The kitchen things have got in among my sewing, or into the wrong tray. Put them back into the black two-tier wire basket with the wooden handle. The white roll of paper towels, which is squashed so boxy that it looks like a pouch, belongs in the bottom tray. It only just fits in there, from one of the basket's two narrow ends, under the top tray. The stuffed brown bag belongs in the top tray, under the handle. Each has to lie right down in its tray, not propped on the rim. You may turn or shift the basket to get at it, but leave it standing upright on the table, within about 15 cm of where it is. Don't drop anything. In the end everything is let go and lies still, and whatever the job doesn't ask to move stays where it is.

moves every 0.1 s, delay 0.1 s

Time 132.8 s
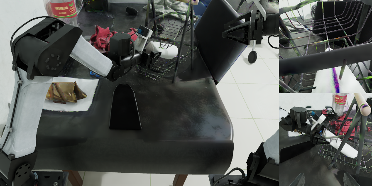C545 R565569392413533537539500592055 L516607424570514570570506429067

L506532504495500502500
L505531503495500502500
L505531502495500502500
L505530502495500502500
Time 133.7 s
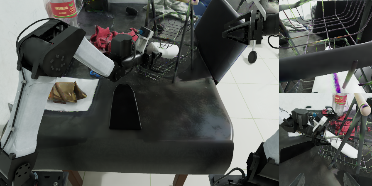C545 R565569392413533537539500592055 L518610426570514570570506428067

L501518498495499502500
L500509499497499501500
L499503500
L498502500
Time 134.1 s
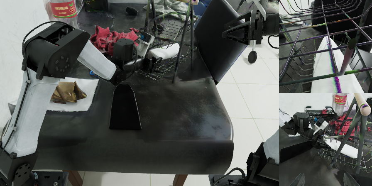C545 R565569392413533537539500592055 L518614425570517569570504429067

L498502500
L498502500
L499502500
hold
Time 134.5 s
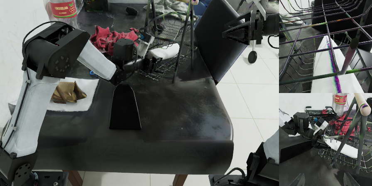C545 R565569392413533537539500592055 L518614425570517569570504429067

hold
hold
hold
hold
L499499500500500500521
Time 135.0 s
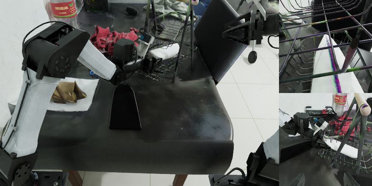C545 R565569392413533537539500592055 L518615425570518569570504429067

L499500500500500500521
L499500500500500500512
hold
hold
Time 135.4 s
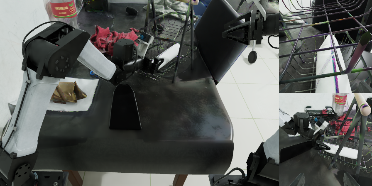C545 R565569392413533537539500592055 L518615425569518570570503429087

hold
L495498494499500500500
L490494489497500498500
L480491479497500499500
L473487471
L476482476499500499500
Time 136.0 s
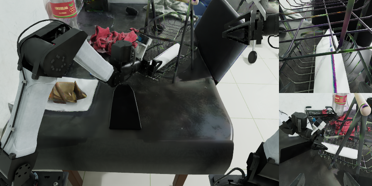C545 R565569392413533537539500592055 L514617419569523569571500429087

L475475477500503500500
L473468477500505500500
L470468472499507502500
L468469472497510505500
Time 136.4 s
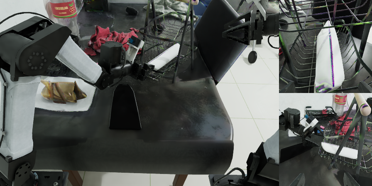C545 R565569392413533537539500592055 L504613412569527567570499429087

L467474472495513508500
L468482472494514510500
L467489470492515511500
L467494466490516513500
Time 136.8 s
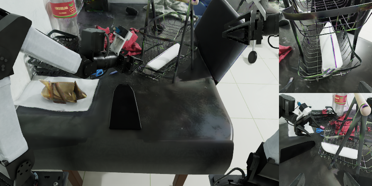C545 R565569392413533537539500592055 L493604407571535560564502423087

L469497466489516513500
L467495467490516513500
L466489471491517513500
L470486475494516511500
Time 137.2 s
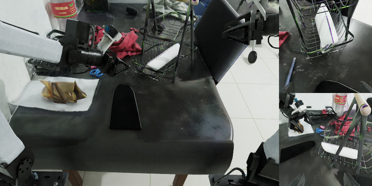C545 R565569392413533537539500592055 L481605400571553547555500417087

L467485477494517512500
L465489475494518513500
L468490477494517511500
L466494477494517512500
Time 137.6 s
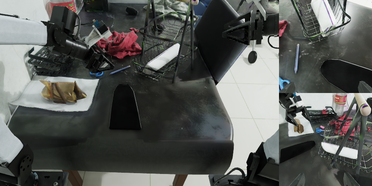C545 R565569392413533537539500592055 L468602398567564537546504411087

L464499476492518513500
L468502479492516511500
L465505479490516512506
L463507477490516513506
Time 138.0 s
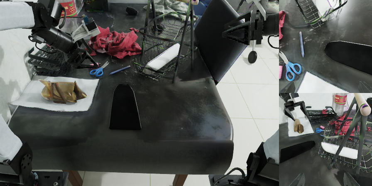C545 R565569392413533537539500592055 L457600395561574527533507406089

L465505480491515512500
L462505480491514514500
L460506479490515515500
L463505480490514514500
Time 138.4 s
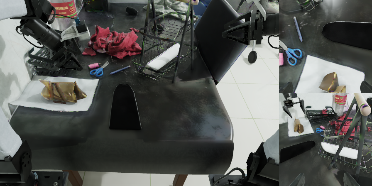C545 R565569392413533537539500592055 L445601393552584517521507402092

L460509481491513513500
L458512480491513514500
L458513482491513513500
L471509485492510509500
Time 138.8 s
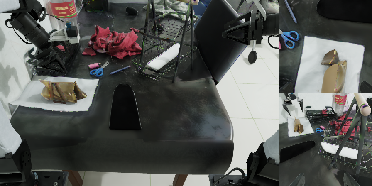C545 R565569392413533537539500592055 L431603392540591509510505401092

L477509486493509508500
L481508486494508506500
L480508489494507506500
L480508490494505505500
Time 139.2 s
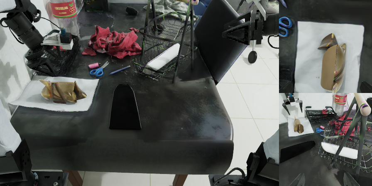C545 R565569392413533537539500592055 L424606390533594505502504400092

L484507491495505504500
L487506490495504503500
L490505490495503502500
L490506490494503502500
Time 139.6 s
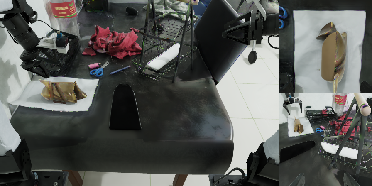C545 R565569392413533537539500592055 L420607390528596504498505400092

L491506491494503501500
L491507491494502501500
L493505491494502500500
L496502491495501500500
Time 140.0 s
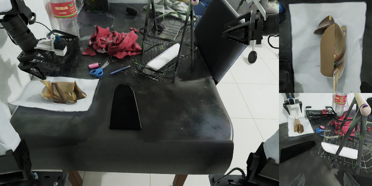C545 R565569392413533537539500592055 L417609390525597502495504400092

L498502492495501499500
L499501492495500499500
L500501492495500498500
L500501492495500498500
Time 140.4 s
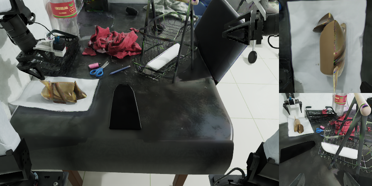C545 R565569392413533537539500592055 L416609390525597502495503400092

L500501492495500498500
L501500494496500499500
L502499496
L502499498
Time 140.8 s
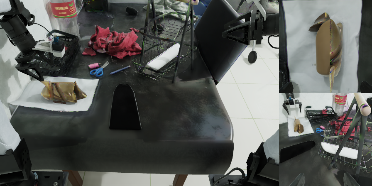C545 R565569392413533537539500592055 L416609388525597498495500400092

L502500499
hold
hold
hold
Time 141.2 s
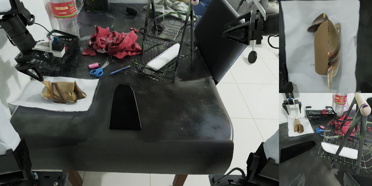C545 R565569392413533537539500592055 L416609388525597497495499400092

L501515500
L501530499
L500530499
L499535503
L498538508506500500500
L498533508505500500500
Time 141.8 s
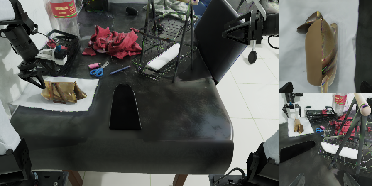C545 R565569392413533537539500592055 L417619385526596494495495400092

L498533508505500500500
L497532511507500500500
L498528508505500500500
L498522507504500500500
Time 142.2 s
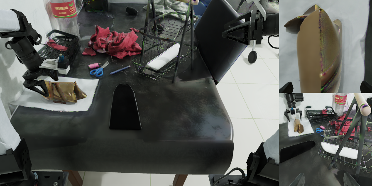C545 R565569392413533537539500592055 L417628384526596494495495400092

L498514509505500500500
L498511507505499500500
L499510504504499500495
L499508504503500500495
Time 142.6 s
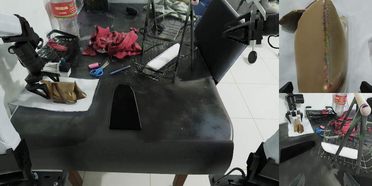C545 R565569392413533537539500592055 L416630386526597496495497400091

L499506503503500500490
L499506503503499500490
L499506503503499500490
L499504503502500500490
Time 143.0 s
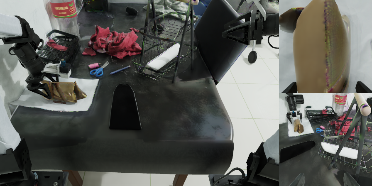C545 R565569392413533537539500592055 L416631386526597496495498400077

L499501503502500500490
L499500502501500499490
L500500500500500499490
L500500499500500499490
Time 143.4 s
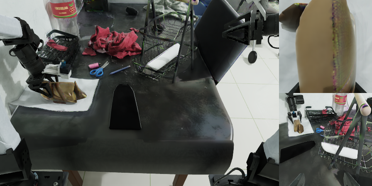C545 R565569392413533537539500592055 L416632387526597498495500400062

L501500499500500500490
L501500499500500500490
L501500499500500500490
L501499499500500500490
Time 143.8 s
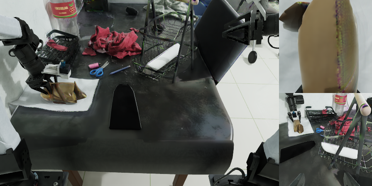C545 R565569392413533537539500592055 L416632387526597498495500400051

L501499499500500500490
L501499499499500500495
L501499499499500500495
L501492499500499500495
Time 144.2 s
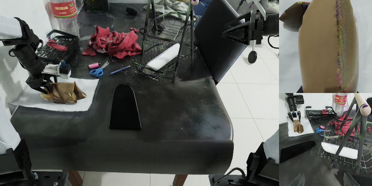C545 R565569392413533537539500592055 L416632387526597498495500400050

L501485499500498500505
L503481499500494500500
L506477500500490500500
L510477501500483500500
L513479502500478500500
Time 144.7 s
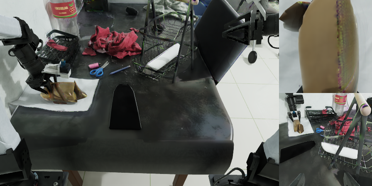C545 R565569392413533537539500592055 L416631387525597499502499400050

L518483502500475500500
L520488502501473499500
L519490506502472500500
L518490512504471500500
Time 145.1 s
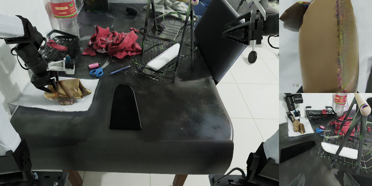C545 R565569392413533537539500592055 L422629385525597501524495403050

L517489515505470501500
L516489515506470501500
L514490515506470502500
L512491516506471502500
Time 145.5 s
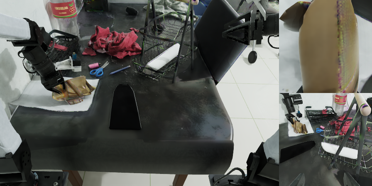C545 R565569392413533537539500592055 L428629385524597506548493413050

L507495516506475503500
L503498516507478503500
L499500515507484503500
L496501515507487504500
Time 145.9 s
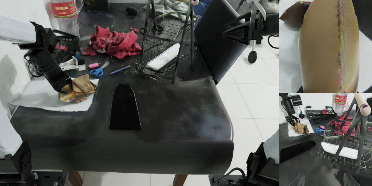C545 R565569392413533537539500592055 L432631385523597509564492423050

L494500515507491504500
L494499514506494505500
L494500514506495505500
L494500514506496505534
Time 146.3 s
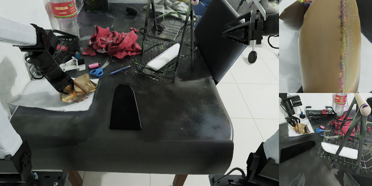C545 R565569392413533537539500592055 L432632386523597511567492426050

L494500513506496505534
L495498512506497504520
L496497512505498504500
L496496511505498504500
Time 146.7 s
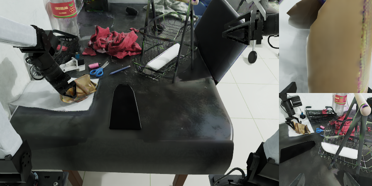C545 R565569392413533537539500592055 L431633386521597512568494427083

L496496511505498504500
L497495510510498497500
L499493508515499490500
L500492505519499483500
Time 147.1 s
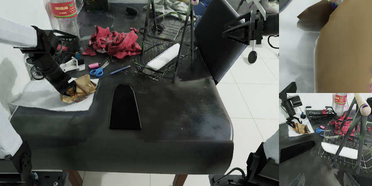C545 R565569392413533537539500592055 L431634387521596518570498428083

L501488508522500479500
L504487512524502478500
L507486515526504478500
L510484517528504477500
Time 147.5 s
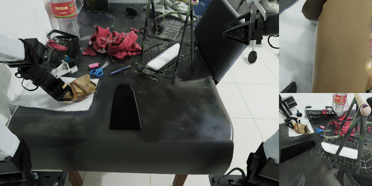C545 R565569392413533537539500592055 L429635386536587533573495432083

L510483518529504477500
L510482519530504477500
L509481519531504478500
L507480518525504483500
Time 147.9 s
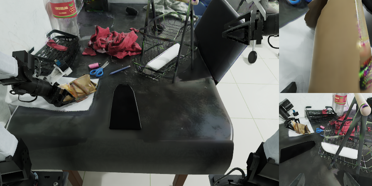C545 R565569392413533537539500592055 L431635387552569550572496431083

L505482516518504489500
L504484514512503493500
L503489509507503495500
L502493505504502496500
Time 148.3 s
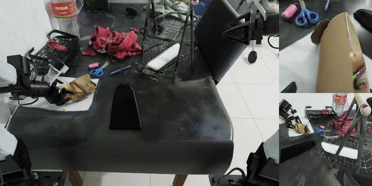C545 R565569392413533537539500592055 L432632390557559557571500430083

L502495503503502496500
L501496502502501497500
L500498502
hold
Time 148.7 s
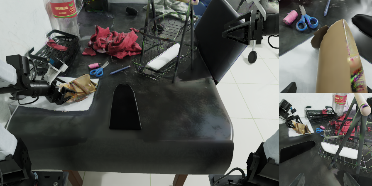C545 R565569392413533537539500592055 L433631391560556558570499429083

hold
hold
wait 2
L504499492500501501495
L508499484500502501495
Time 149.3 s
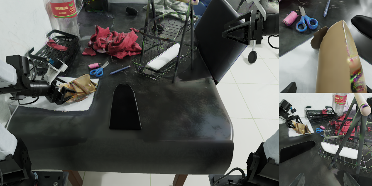C545 R565569392413533537539500592055 L433631391560555558570499428081

L508499484500502501490
L507496489501502501490
L504494495502501501490
L503495496501501501490
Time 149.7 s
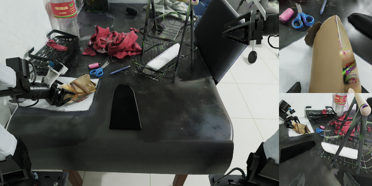C545 R565569392413533537539500592055 L433632388560556557570498429068

L503495496501501501490
L503495496501501501490
L503497496501501501490
L503500496500501501490
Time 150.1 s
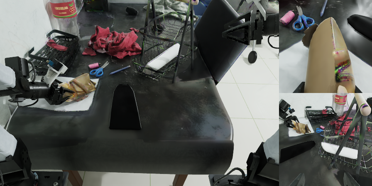C545 R565569392413533537539500592055 L434630388560555558570499428054

L502502497499501500490
L501501499499501500490
L500501499499500500490
L500501500500500501495
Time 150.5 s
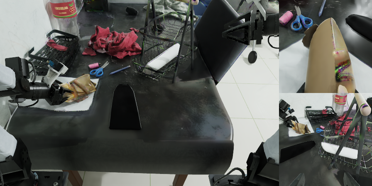C545 R565569392413533537539500592055 L434630387561555557569499428050

L500501500500500501495
L500494500500500500495
L500488500500500500505
L500467500
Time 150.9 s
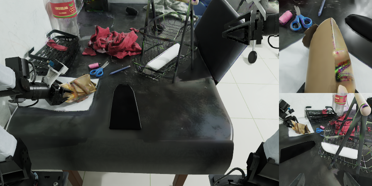C545 R565569392413533537539500592055 L434630386561555557569498428050

L499447503
L500432506
L503428506
L513439502496500500500
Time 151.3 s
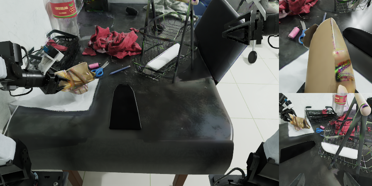C545 R565569392413533537539500592055 L434610389560553560569504428050

L521448500493499499500
L532454503493498499500
L538456507494496499500
L543456512495494499500
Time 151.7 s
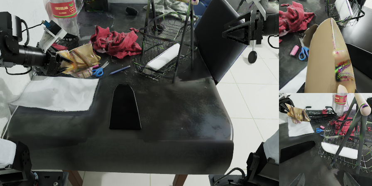C545 R565569392413533537539500592055 L446594389563555555565502424050

L544455516496492499500
L544455519498491499500
L544457522498490499500
L540470524497490499500
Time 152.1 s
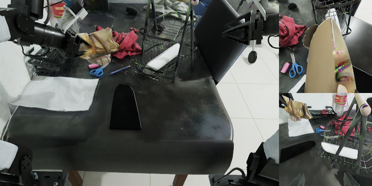C545 R565569392413533537539500592055 L464579390564554554563502423050

L536482525497490500500
L530489523497490500500
L519492521498491500500
L516490521500491499500
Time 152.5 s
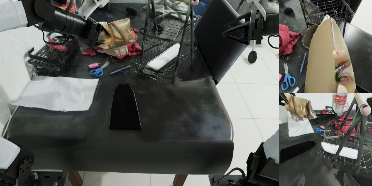C545 R565569392413533537539500592055 L477575393563557553564500424050

L515490521501492499500
L517491520502493499500
L517491519502494499500
L513491518503494499500
